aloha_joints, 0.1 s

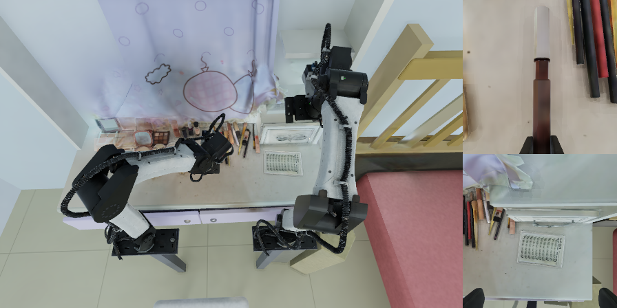R joints -12 77 98 -83 -6 -11, 278 -269 302, 48 1 -88, 2 -100 0, 94. L joints -48 90 51 -34 -21 -42, 258 34 53, 46 4 -89, -3 -100 -5, 14. Camera -176 -39 835, 52 -3 -85, -3 -100 1
[-0.841, 1.566, 0.897, -0.596, -0.371, -0.740, 0.15, -0.211, 1.342, 1.703, -1.447, -0.112, -0.200, 1.00]

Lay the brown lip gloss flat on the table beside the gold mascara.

[-0.750, 1.444, 0.767, -0.508, -0.353, -0.686, 0.10, -0.211, 1.342, 1.703, -1.447, -0.112, -0.200, 1.00]
